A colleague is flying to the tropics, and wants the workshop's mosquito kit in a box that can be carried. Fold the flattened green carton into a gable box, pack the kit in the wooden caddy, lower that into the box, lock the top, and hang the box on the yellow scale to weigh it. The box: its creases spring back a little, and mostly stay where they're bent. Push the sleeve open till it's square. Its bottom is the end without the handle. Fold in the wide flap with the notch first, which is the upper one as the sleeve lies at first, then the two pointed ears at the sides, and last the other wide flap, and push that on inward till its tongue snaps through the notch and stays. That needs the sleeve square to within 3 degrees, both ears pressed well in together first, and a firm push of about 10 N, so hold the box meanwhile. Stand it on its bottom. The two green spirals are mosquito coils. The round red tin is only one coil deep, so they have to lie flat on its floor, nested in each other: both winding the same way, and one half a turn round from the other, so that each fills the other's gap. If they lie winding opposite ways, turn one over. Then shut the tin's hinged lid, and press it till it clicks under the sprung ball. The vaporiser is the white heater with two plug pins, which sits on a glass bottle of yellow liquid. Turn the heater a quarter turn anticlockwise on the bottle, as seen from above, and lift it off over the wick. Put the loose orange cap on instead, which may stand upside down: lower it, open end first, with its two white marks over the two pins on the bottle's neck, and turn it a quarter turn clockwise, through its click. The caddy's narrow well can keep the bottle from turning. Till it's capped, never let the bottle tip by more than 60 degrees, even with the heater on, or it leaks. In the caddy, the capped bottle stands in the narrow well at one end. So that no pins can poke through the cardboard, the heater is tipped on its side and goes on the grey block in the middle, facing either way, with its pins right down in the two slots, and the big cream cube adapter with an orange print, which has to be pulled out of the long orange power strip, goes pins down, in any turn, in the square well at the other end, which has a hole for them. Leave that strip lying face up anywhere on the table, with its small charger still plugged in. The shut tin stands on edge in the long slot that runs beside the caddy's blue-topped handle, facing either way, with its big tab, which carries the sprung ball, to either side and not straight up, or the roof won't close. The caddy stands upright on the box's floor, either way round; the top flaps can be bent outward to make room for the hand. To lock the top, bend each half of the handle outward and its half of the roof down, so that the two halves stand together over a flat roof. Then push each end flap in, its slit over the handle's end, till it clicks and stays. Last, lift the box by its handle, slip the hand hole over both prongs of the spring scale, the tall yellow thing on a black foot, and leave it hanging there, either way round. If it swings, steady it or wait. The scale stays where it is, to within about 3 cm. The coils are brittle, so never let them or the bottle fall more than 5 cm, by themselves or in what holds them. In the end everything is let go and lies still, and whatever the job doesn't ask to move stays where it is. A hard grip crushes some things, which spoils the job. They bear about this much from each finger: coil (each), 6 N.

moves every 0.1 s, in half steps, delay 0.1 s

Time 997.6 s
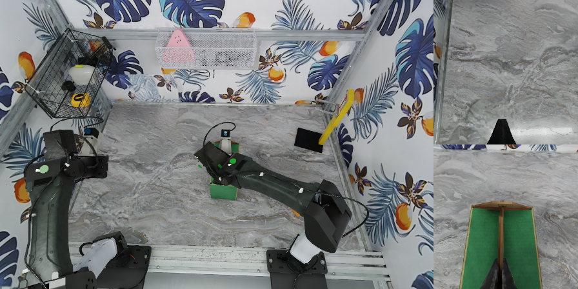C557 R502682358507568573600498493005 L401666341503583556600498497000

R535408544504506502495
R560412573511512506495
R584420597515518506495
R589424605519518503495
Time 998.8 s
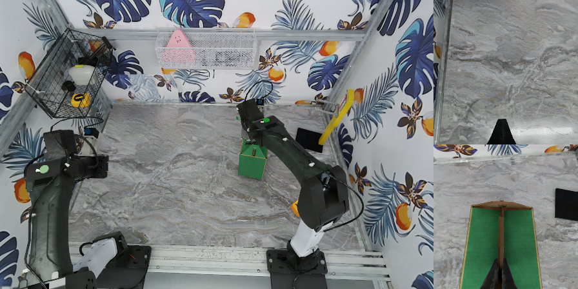C557 R535679387520576562597493478005 L401667341503583556600498497000

R581398607531510505495
R582398605531510505495
R586398601529508504495
R588400598529508504495
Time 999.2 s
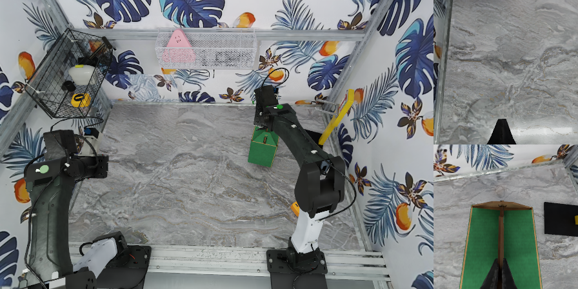C557 R549678400522576561596495472005 L401667341503583556600498497000

R593400593529510502495
R595400590527510501495
R595400585527510501495
R597400582527510501495
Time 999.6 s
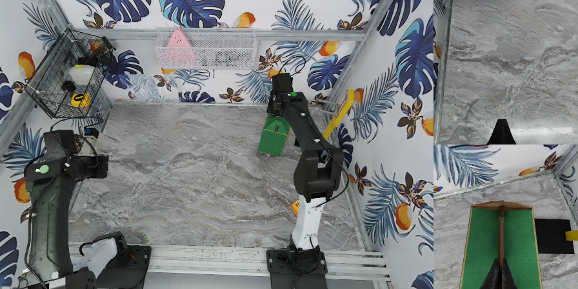C557 R563677413525576560594496466005 L401667341503583556600498497000

R586402555528506499495
R576404532526504498495
R561406508524502497495
R553404503526500498495
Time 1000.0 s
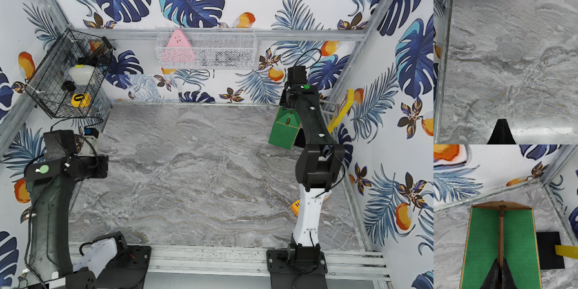C557 R576677419528576559592496462005 L401667341503583556600498497000

R534400509530500498495
R521398511530500498495
R513392514533500497495
R512386516535500498495
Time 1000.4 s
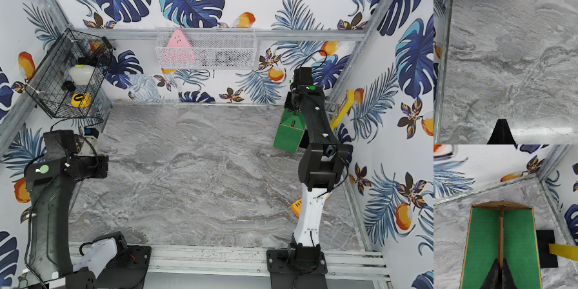C557 R580679418527578557593495463005 L401667341503583556600498497000

R512386516535500498495
R512386516535500498495
R512388516533502497495
R511394513531502496495
